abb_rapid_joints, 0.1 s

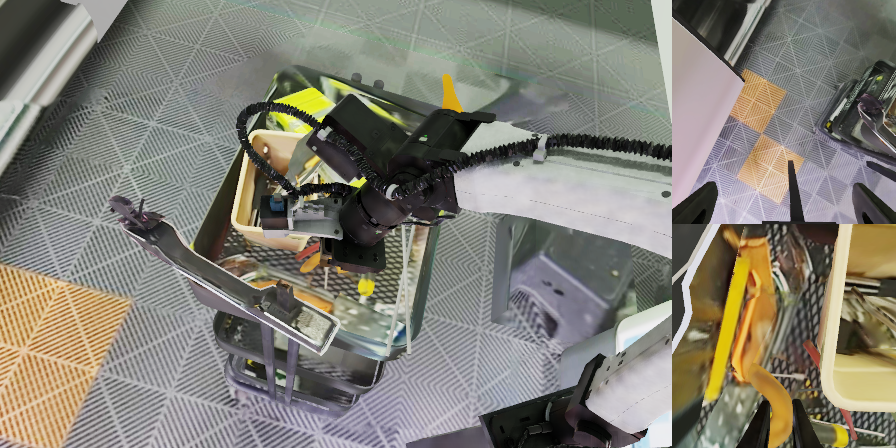R joints 38 102 72 -47 -11 -35, 273 -52 86, 7 30 -95, 97 -26 -1, 16. L joints 12 76 99 -84 6 11, 272 351 322, 49 -1 -87, 0 -100 1, 94. Camera 49 76 639, 42 -24 -88, -27 -95 13
T_ROB_R: MoveAbsJ [38.3,101.6,72.3,-46.5,-11.2,-35.1], vmax, fine, tool0;
T_ROB_R: g_MoveTo 16.1;
T_ROB_L: MoveAbsJ [12.4,75.9,99.2,-84.3,6.4,10.7], vmax, fine, tool0;
T_ROB_L: g_MoveTo 94.0;

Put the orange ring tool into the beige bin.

T_ROB_R: MoveAbsJ [38.3,100.7,79.6,-54.5,-11.2,-35.1], vmax, fine, tool0;
T_ROB_R: g_MoveTo 0.0;
